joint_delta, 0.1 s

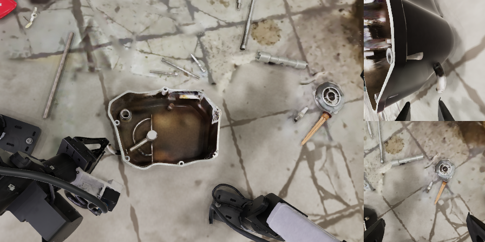R joints -14 78 99 -85 -5 -11, 274 -359 311, 45 -1 -89, -1 -100 0, 92. L joints -113 75 30 -33 -47 2, 33 70 72, 62 -43 -66, -67 14 -73, 28. Camera 2 0 698, 23 -11 -97, 31 -93 18

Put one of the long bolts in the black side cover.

L559371584342605502501
